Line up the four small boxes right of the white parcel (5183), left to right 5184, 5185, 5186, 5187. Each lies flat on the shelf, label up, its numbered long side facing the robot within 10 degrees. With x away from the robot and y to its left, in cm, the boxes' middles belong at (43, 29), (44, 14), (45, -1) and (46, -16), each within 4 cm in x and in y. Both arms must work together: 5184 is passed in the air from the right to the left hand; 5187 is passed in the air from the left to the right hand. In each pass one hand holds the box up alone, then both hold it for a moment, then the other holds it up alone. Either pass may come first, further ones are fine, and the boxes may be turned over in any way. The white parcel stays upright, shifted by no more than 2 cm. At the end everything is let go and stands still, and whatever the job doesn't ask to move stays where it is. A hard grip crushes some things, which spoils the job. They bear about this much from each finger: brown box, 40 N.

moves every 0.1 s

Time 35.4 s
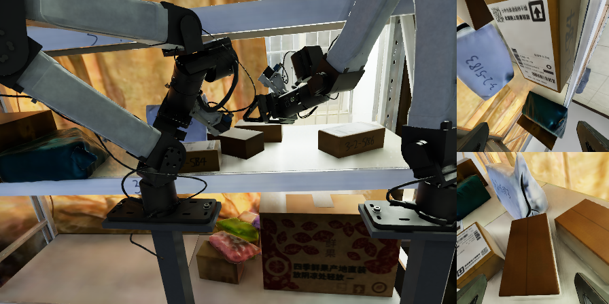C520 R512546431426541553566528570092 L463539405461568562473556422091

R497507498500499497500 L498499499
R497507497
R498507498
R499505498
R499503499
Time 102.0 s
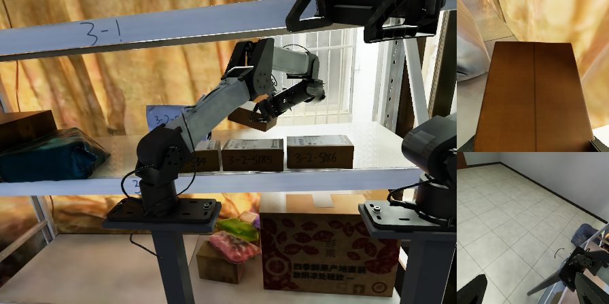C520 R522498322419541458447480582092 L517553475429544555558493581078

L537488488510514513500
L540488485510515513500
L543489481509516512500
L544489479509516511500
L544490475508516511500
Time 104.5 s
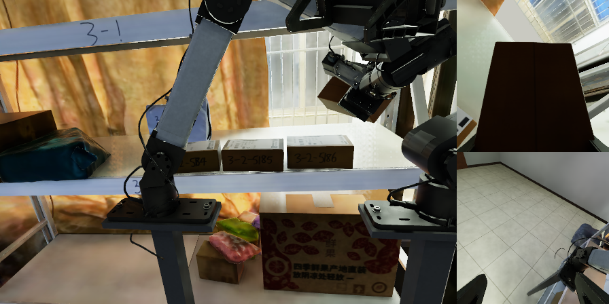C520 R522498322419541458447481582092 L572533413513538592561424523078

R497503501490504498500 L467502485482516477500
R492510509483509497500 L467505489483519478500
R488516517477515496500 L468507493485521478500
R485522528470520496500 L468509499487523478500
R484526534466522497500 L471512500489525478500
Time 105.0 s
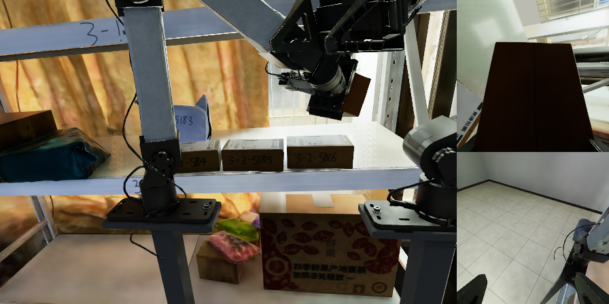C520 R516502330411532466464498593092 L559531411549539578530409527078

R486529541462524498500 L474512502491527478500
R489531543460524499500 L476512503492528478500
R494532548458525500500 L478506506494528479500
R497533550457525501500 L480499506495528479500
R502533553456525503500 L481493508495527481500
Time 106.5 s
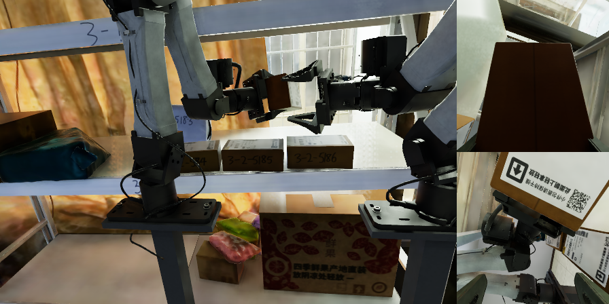C520 R528529403416508553516598511092 L534531434590505544490406532078

R545510568467526523500 L497507492497503500500
R545507566474525522500 L497507493497503500500
R544509561478523521500 L497507493497502500500
R536509548484519517500 L498505495497502500500
R530506539489515513500 L500503497
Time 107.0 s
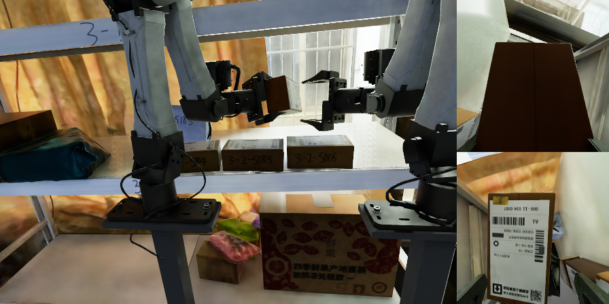C520 R543534426431509571491597479092 L533532432590506542490406534078

R520501525495510508500
R514497516498507505500
R509495509500505503500
R509495508500505501500
R509495508501505501500
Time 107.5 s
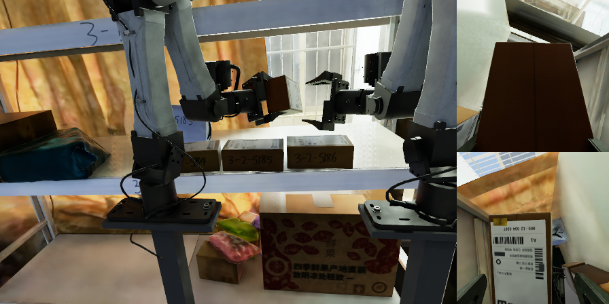C520 R545535429433509574486596475092 L533532432591506541490407535078

R508495508501504501500
R507496507501503500500
R504497505
R502499502
hold
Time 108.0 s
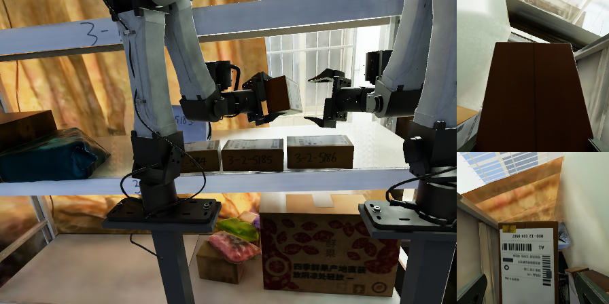C520 R547534431436508576484596477092 L533532432591506541491407535078

hold
hold
hold
hold
hold
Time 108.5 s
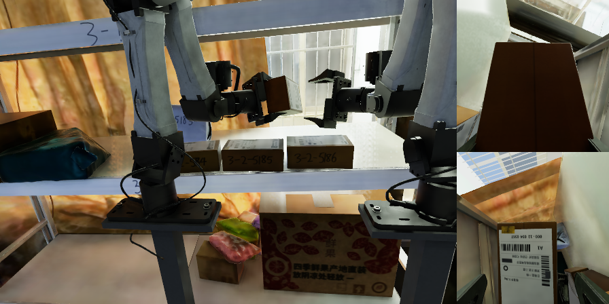C520 R547534431436509576484596476092 L533533432591506541491407535078

hold
R493502504501499501500
R487504509500497501500
R483506510500497501500
R480504507499497501500
R485501503
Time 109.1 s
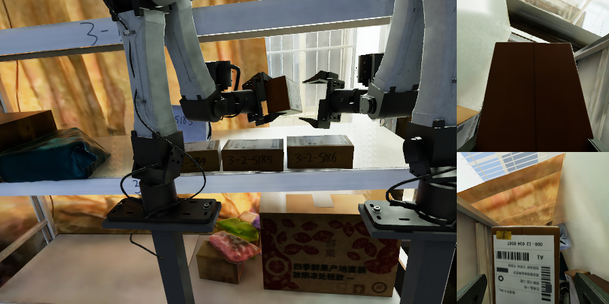C520 R544535434435508575485596477092 L533533432591506541491407535078

R491499502
R494495503500499501500
R493490503
R492484503501498499500
R492479502503498498500
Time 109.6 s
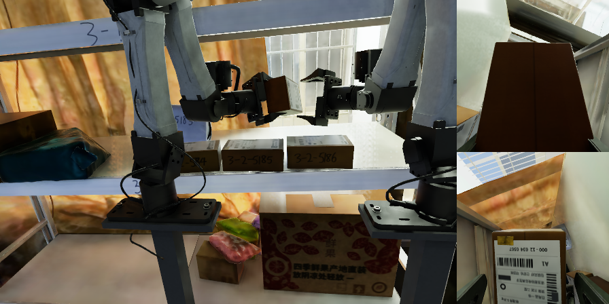C520 R543533436435510575485596475092 L533533432591506541491407535078

R491480503504497496500
R490486503502497494500
R490489503501496492500
R489488502502496492500
R488490503503496491500
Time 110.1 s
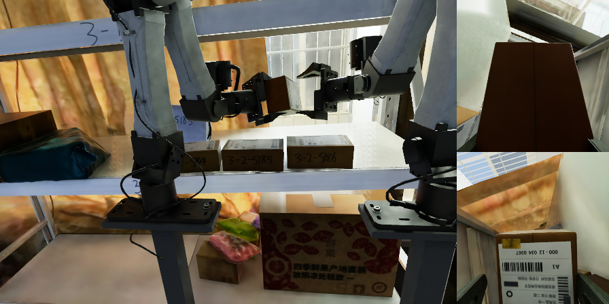C520 R542532438434519573492595468092 L533533432591506542491407535078

R486492504503496491500
R486492504503496492500
R486493505503497492500
R485499503502496493500
R483506501500496493500
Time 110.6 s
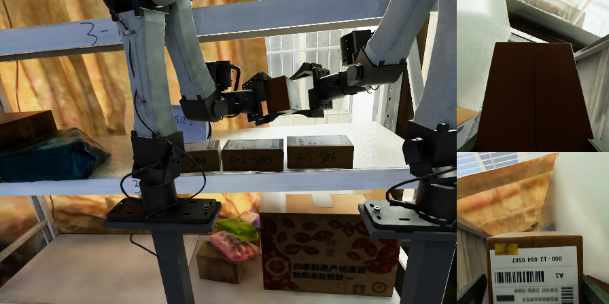C520 R539533440434527570501594466092 L533533432591506542490407535078

R486506500500496495500
R490506499500497497500
R493505500
R493505499
R493505499500498499495
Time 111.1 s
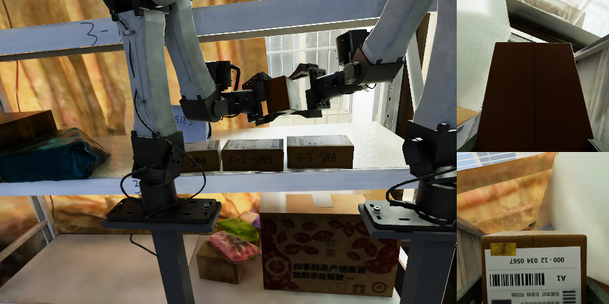C520 R537533440434529569505594466092 L533533432591506542491407535078

R493504499500498499495
R494503499500498499490
R497501500501499499490
R498501500500499500490
R498501499500499500490
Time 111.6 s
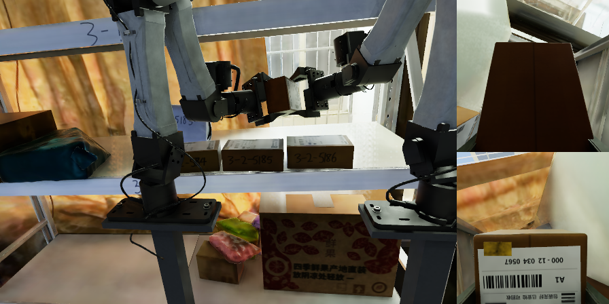C520 R536534440433529568506594466083 L533533432591507542491407535078

R498501499500500500495
R499500499500500500495
R499501499500500500495
R499500499500499500505
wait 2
L501499497501502499514
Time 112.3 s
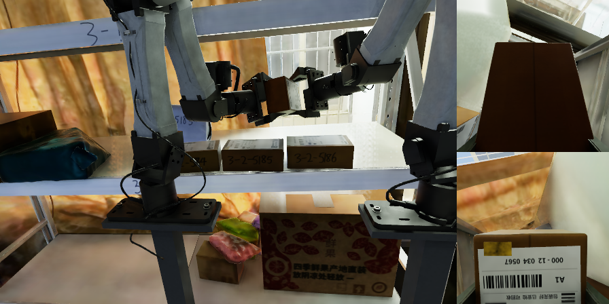C520 R536534440433530568506594466083 L533533432591507542491407535080

L502499495502504500514
L494500493502505501509
L485502493502505502500
R501499500501500499500 L470502498502501502500
R501499500503499498500 L460502500501499503500
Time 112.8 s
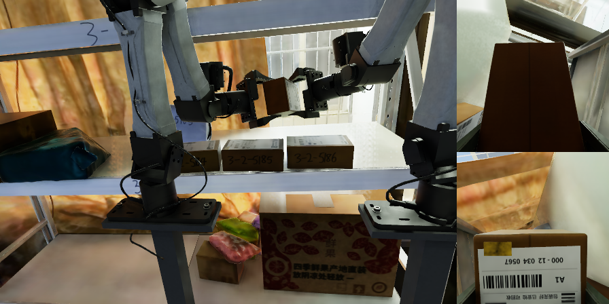C520 R535535440433530568508594466083 L527533432592507539493406533091

R507498500508499494500 L467500501500498502500
R512497499512498490500 L479495499501498500500
R523495501519497483500 L496488498502500499500
R533492503524498479500 L505486498501502498500
R540489503529497473500 L505488499
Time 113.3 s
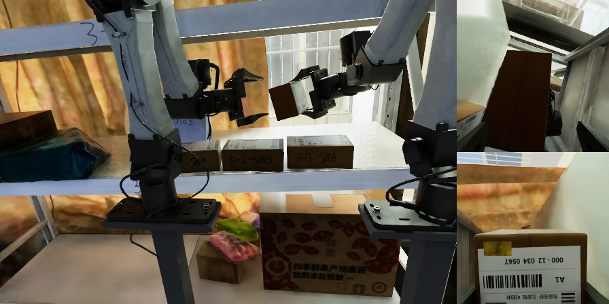C520 R542534442437529572524596483083 L521531433591506541492405532091

R541486502532495470500 L504490501
R538486498533493466500 L503492501
R534489495532492464500 L503492501
R530492492531490463500 L503492501
R529496490529490462500 L503492501
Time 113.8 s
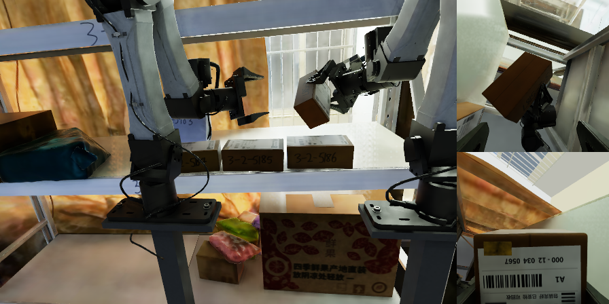C520 R557533443443527578561577518083 L522530433591506541492405531091

R528500489527490461500 L502494501
R527500489527490461500 L501496501
R526498491527490461500
R525498492527490460500
R521499491525490459500
